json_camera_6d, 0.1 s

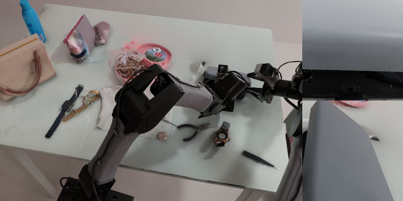R 342 -64 1008, -79 -21 58, 44 -85 29, 54. L 245 -9 1008, 32 -10 94, 94 13 -31, 28. Camera 843, -1 -58 -81
{"right": {"position": [0.342, -0.064, 1.008], "rotation": [-0.436, -0.480, -0.761, 0.436, -0.852, 0.288], "gripper": 0.054}, "left": {"position": [0.245, -0.009, 1.008], "rotation": [0.093, -0.987, -0.132, 0.943, 0.130, -0.307], "gripper": 0.028}}

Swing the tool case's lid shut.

{"right": {"position": [0.345, -0.063, 1.010], "rotation": [-0.544, -0.400, -0.738, 0.412, -0.893, 0.181], "gripper": 0.065}, "left": {"position": [0.245, -0.009, 1.008], "rotation": [0.091, -0.987, -0.132, 0.943, 0.128, -0.307], "gripper": 0.024}}
